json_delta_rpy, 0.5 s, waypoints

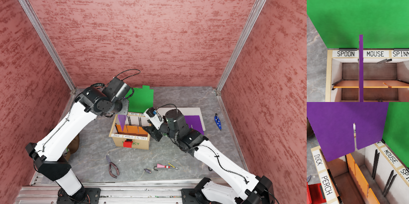R 255 -31 266, 47 76 -44, 85 -52 0, 35. L 320 92 315, 56 -6 -83, -11 -99 0, 3. Camera -117 -56 892, 63 0 -77, 0 -100 1

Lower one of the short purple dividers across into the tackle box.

{"right": {"position": {"x": -0.1, "y": -0.1, "z": -0.3}, "rotation": {"roll": -0.1, "pitch": 0.1, "yaw": 0.0}}, "left": {"position": {"x": -10.5, "y": 5.0, "z": -19.5}, "rotation": {"roll": -1.0, "pitch": -0.9, "yaw": -0.5}, "grip": 0.00}}
